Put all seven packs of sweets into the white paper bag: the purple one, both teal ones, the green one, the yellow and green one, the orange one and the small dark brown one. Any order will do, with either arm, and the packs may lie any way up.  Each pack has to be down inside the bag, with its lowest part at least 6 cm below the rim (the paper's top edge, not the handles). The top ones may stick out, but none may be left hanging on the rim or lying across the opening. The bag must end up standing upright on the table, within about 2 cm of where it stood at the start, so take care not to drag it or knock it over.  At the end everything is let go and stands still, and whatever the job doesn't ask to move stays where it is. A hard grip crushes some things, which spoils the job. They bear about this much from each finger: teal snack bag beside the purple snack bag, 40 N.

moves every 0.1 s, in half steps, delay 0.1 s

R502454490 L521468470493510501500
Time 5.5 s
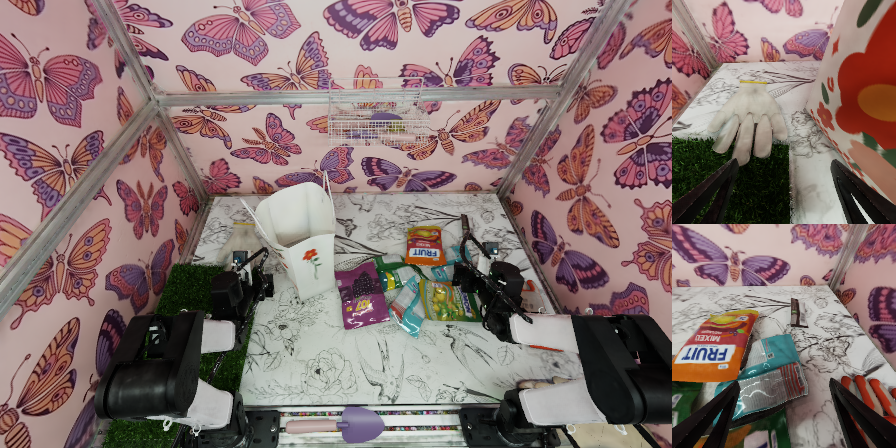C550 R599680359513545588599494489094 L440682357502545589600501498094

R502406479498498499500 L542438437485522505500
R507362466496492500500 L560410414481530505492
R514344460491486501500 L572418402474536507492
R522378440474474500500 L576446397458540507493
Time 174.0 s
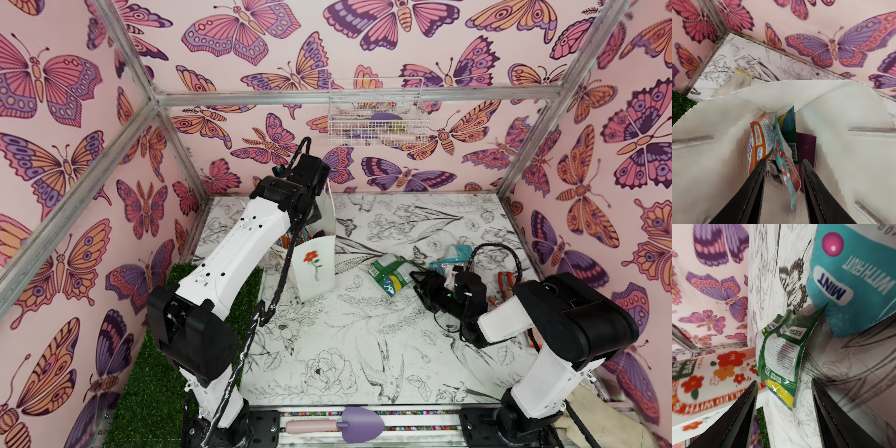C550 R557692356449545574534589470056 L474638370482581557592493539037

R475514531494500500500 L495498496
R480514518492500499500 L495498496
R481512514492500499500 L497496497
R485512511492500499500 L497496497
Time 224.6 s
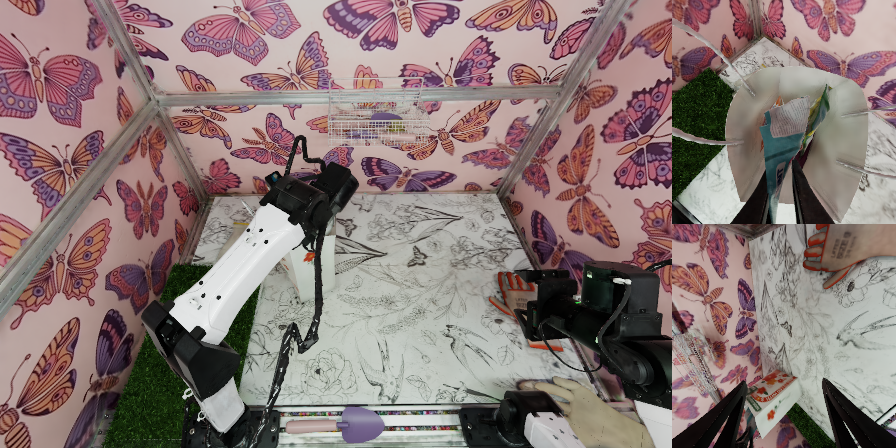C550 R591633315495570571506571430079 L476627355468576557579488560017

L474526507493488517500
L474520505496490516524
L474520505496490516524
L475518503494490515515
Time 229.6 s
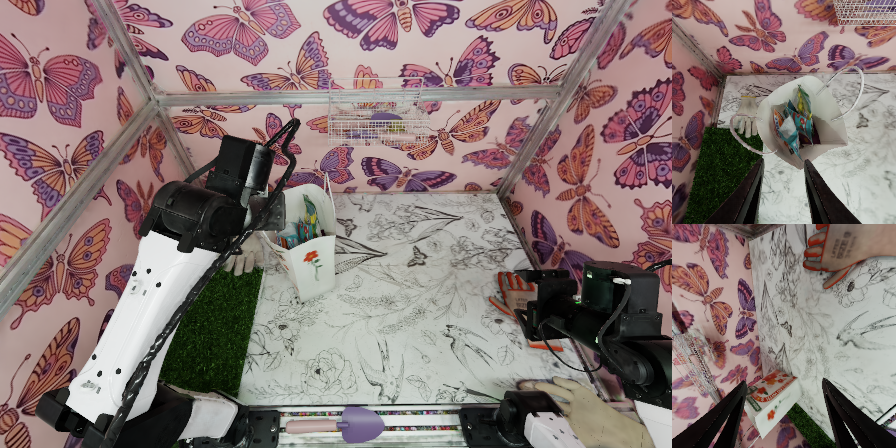C550 R591633315495570571506571430079 L466605347506573568600500492041

L517468474503552499500
L521472480503538497500
L526482484504526495500
L520482488504516495500
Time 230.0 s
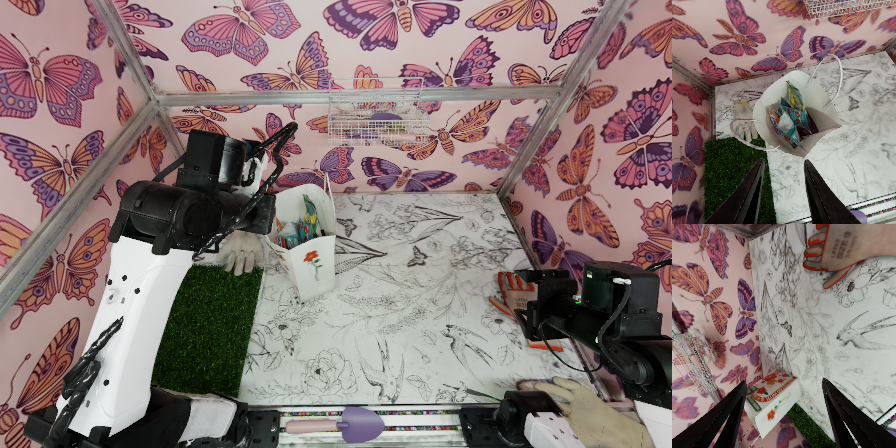C550 R591633315495570571506571430079 L466604345516574565597502475041

L514482493504510495500
L511482494505508493500
L511480494505508493500
L513480494505508493500
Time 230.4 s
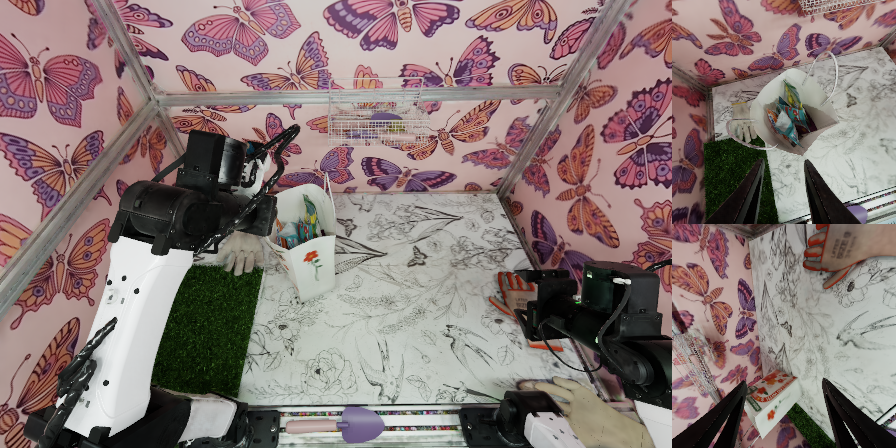C550 R591633315495570571506571430079 L466604344517574565596502473041

L510480496505508493500
L510480496507508494500
L512480496507508494500
L512482498505506493500
L510482497505506493500
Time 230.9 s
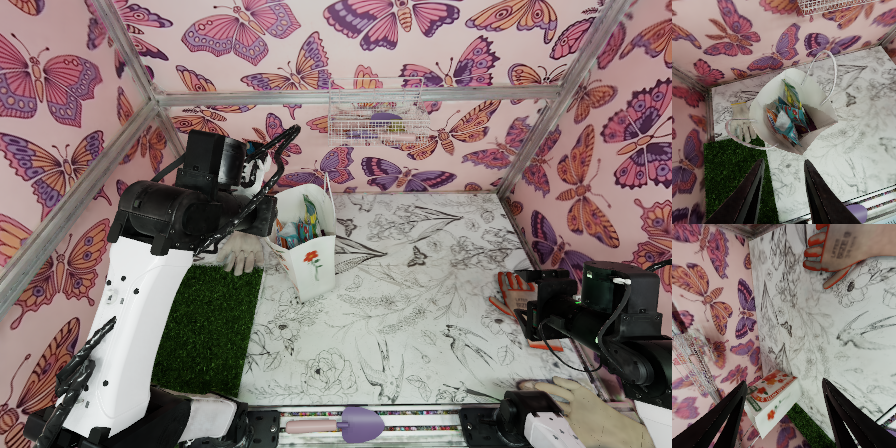C550 R591633315495570571506571430079 L466604344517574565596502473041

L510480497505506493500
L510480496505506493500
L512480498505506493500
L512482498505506493500
L512484498505506493500
L512484498505506493500
L512484498505506493500
L512484498505506493500
L512484498505506493500
L512484498505506493500
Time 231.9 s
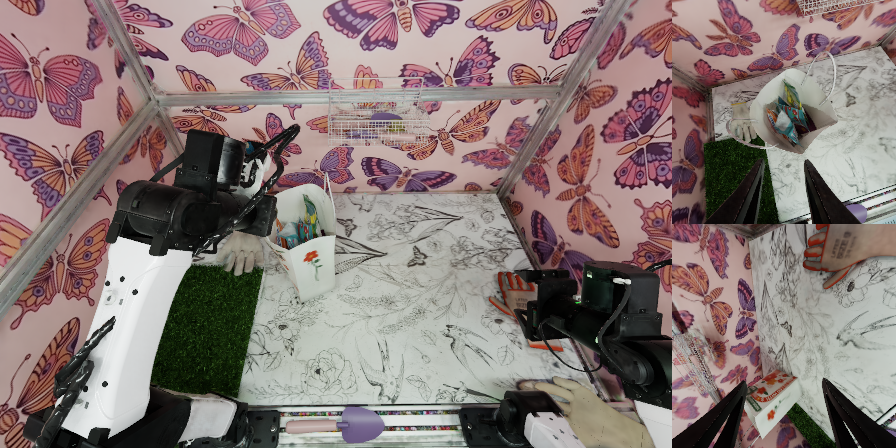C550 R591633315495570571506571430079 L466603344517574565596502473041

L509484499505506493500
L506484500506504496500
L504486501505502498500
L502488501
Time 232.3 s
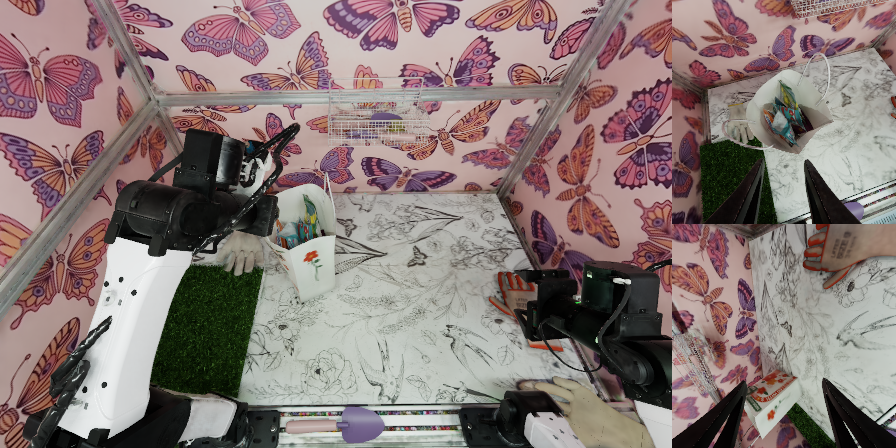C550 R591633315495570571506571430079 L467603344520574564596500471041

L502488501
L502490501
L502490501
L502490501
L502490501
L502490501
L502490501
L502492501
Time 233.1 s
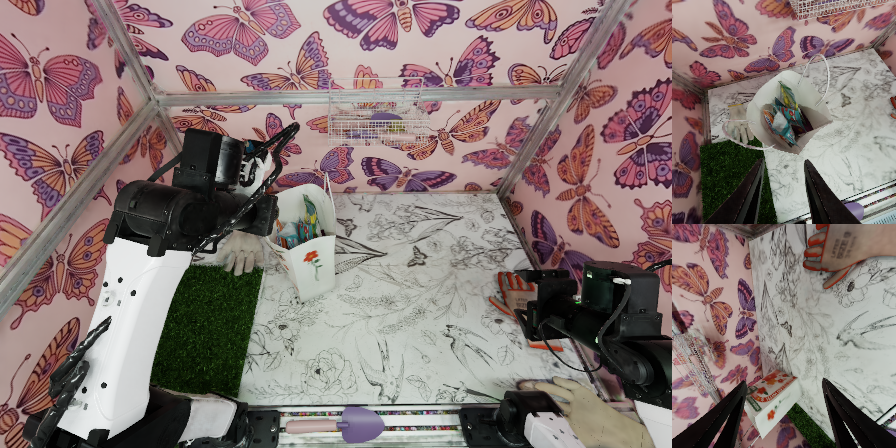C550 R591633315495570571506571430079 L467602344520573565596500471041

L502494501
L502494501
L501496503
L501496503
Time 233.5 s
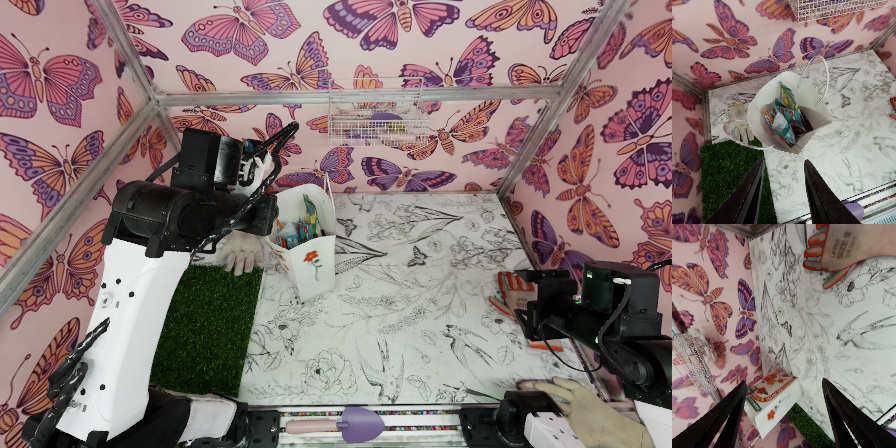C550 R591633315495570571506571430079 L467602343520573565596500471041

L501496503
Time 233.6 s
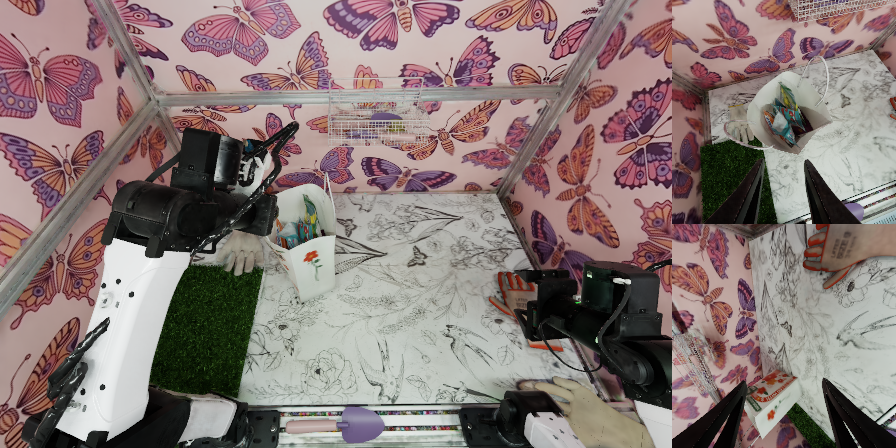C550 R591633315495570571506571430079 L467602343520573565596500471041

done
